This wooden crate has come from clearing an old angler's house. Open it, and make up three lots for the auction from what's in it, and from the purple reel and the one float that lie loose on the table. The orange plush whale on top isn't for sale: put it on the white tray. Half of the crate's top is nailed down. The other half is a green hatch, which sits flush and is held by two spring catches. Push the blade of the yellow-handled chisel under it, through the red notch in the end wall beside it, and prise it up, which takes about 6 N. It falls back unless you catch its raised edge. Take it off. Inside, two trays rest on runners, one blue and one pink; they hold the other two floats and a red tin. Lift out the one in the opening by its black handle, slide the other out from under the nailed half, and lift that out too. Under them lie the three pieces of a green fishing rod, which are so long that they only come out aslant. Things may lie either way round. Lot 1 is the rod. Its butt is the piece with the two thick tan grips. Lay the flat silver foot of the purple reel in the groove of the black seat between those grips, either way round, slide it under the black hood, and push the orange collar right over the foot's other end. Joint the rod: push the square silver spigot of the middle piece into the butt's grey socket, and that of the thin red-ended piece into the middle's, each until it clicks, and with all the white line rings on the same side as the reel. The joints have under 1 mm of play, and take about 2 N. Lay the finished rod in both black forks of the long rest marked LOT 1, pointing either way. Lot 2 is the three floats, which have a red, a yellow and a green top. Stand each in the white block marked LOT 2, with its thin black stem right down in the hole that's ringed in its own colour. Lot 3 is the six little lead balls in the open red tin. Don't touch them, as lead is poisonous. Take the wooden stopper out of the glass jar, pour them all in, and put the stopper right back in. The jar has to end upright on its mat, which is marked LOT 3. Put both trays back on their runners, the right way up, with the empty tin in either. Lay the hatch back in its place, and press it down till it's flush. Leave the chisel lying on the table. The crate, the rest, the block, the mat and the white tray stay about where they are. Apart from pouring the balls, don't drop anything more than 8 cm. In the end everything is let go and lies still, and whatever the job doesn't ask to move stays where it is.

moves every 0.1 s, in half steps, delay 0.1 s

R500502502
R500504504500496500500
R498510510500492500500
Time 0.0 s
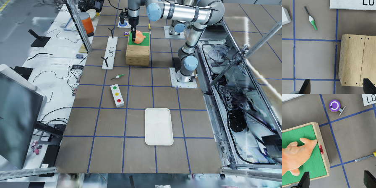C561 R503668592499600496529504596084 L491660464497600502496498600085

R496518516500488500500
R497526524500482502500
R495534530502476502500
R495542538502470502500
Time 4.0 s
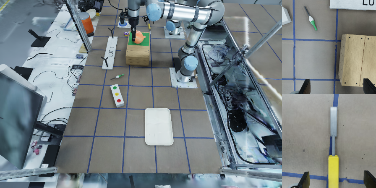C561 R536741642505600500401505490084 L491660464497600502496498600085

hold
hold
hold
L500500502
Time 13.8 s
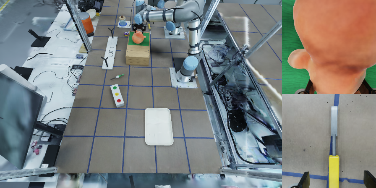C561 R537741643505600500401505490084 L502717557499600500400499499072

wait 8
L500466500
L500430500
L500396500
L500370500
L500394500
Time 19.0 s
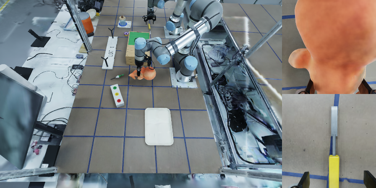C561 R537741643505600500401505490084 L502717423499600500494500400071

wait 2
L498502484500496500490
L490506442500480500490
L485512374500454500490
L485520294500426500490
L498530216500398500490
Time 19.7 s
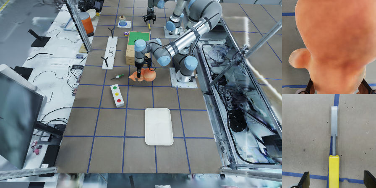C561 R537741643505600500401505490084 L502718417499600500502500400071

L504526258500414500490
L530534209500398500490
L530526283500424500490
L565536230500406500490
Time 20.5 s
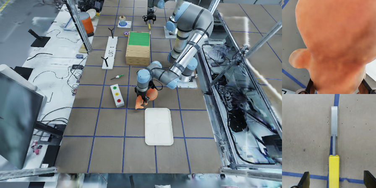C561 R537741643505600500401505490084 L509725357500600499569500428071

L599532317500434500490
L636542286500420500490
L660546282500416500490
L633538326500432500490
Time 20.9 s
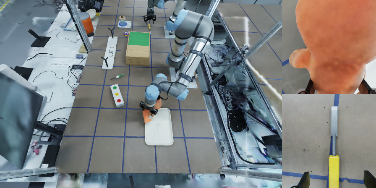C561 R537741643505600500401505490084 L522729332500600499589500454071

L636538340500436500490
L611530381500450500490
L580522418500466500490
L551514449500478500490
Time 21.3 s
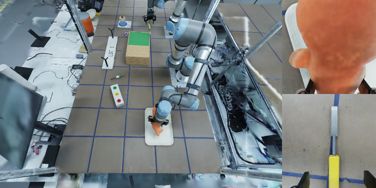C561 R537741643505600500401505490084 L539734312500600499598500480071

L527508471500488500490
L514504486
L506502492
L502500496
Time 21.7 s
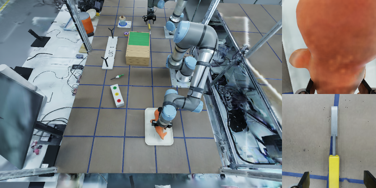C561 R537741643505600500401505490084 L543735307500600499599500487071

hold
hold
hold
hold
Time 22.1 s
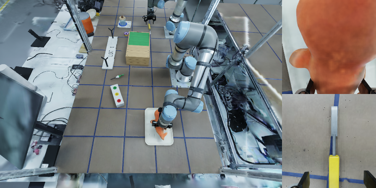C561 R537741643505600500401505490084 L544735307500600499599500487071

hold
L498510502
L498518502
L500524502
L500528502
L500528502
L500528502
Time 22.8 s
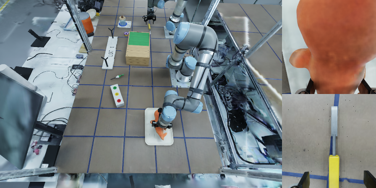C561 R537741643505600500401505490084 L544737307500600499599500487071

L500526500
L500520500
L500518500
L500516500
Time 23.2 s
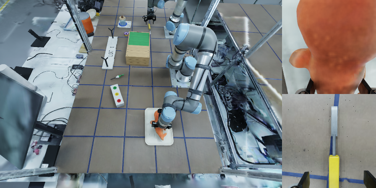C561 R537741643505600500401505490084 L544740307500600499599500487071

L500516502
L500516502
L500516502
L500514502
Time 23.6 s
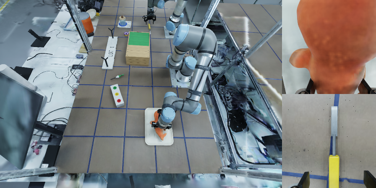C561 R537741643505600500401505490084 L544742307500600499599500487071

L498512500
L498510500
L498510500
L500510502
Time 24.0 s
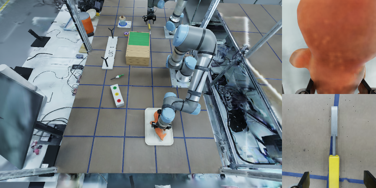C561 R537741643505600500401505490084 L543744307500600499599500487071

L500510502
L500510502
L500508502
L500508502
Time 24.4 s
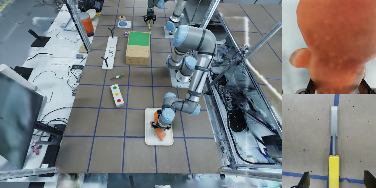C561 R537741643505600500401505490084 L543744307500600499599500487071

L500508502
L500510502
L500510502
L500510502
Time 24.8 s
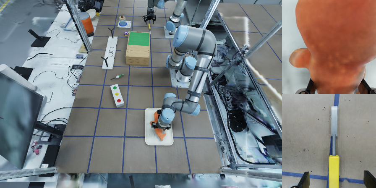C561 R537741643505600500401505490084 L543745307500600499599500487070

L500508502
L500508502
L500506502
L500504502
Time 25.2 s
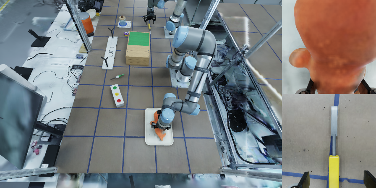C561 R537741643505600500401505490084 L543746307500600499599500487070

hold
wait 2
L500502502500500500515
L500502500500500500515
L500500500500500500515
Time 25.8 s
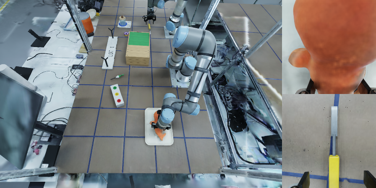C561 R537741643505600500401505490084 L543746307500600499599500487070

L500500500500500500515
L500500500500500500515
hold
hold
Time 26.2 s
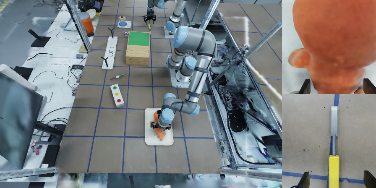C561 R537741643505600500401505490084 L543747307500600499599500487085

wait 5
L500470500
L500442500
L500406500
L500378500
L500362500
L500352500
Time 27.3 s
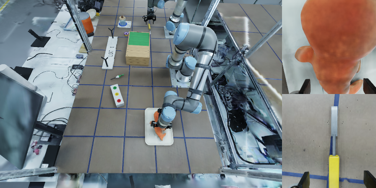C561 R537741643505600500401505490084 L543737307500600499599500487085

L500356500
L500362500
L500398500
L500432500
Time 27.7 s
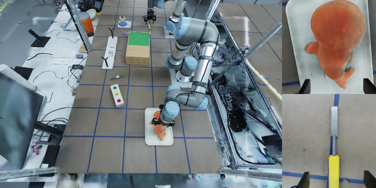C561 R537741643505600500401505490084 L543720307500600499599500487085

L502460500
L502480500
L502492500
hold
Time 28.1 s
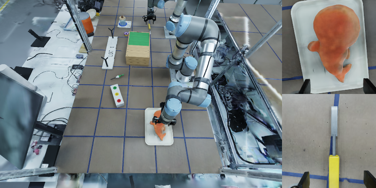C561 R537741643505600500401505490084 L543713307500600499599500487085

L500504500
L500506500
L500506500
L500506500
L500506500
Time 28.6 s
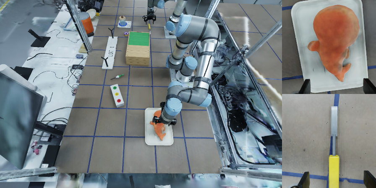C561 R537741643505600500401505490084 L543713307500600499599500487085

L500506500
L500504500
hold
hold
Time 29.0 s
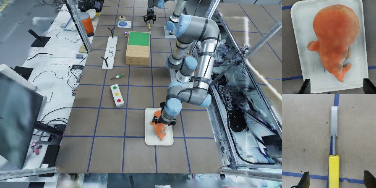C561 R537741643505600500401505490084 L543714307500600499599500487085

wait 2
L494496506500504500500
L479492523500514498500
L455484549500530498500
L428474582500550496500
L405464617500570494500
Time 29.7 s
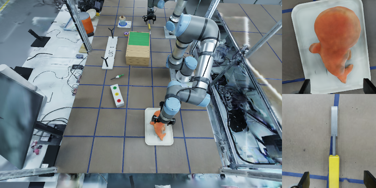C561 R537741643505600500401505490084 L541713309500600499598500482085

L386456653498588492500
L375450685498606490500
L370446718498620490500
L401458675498596492500
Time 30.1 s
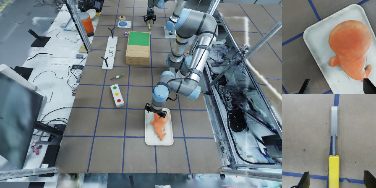C561 R537741643505600500401505490084 L528709326503600498586497450085

L407456693498606490500
L416454712498614490500
L420450742498630486500
L441460698498604490500
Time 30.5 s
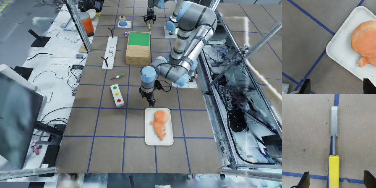C561 R537741643505600500401505490084 L516703350505600496555493417085

L452458711498612488500
L466460719498616488500
L478458737498628486500
L493458744498634484500
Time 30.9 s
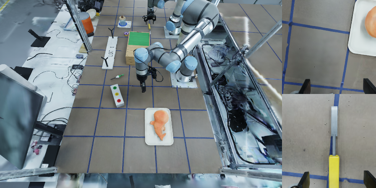C561 R537741643505600500401505490084 L509698376507599492509491401085

L508462736498634484500
L520466718498626484500
L529470693498614486500
L532476663496598488500
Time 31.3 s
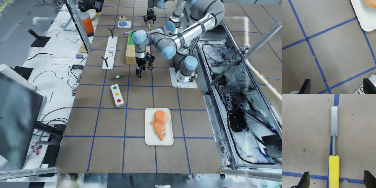C561 R537741643505600500401505490084 L508694404508599487456492411085

L531480629496580490500
L526486593498558492500
L520490559498538496500
L513494534500522498500
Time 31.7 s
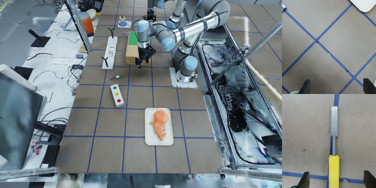C561 R537741643505600500401505490084 L512691421507598483427493432085

L506496518500510498500
L504498508
L502498504
hold
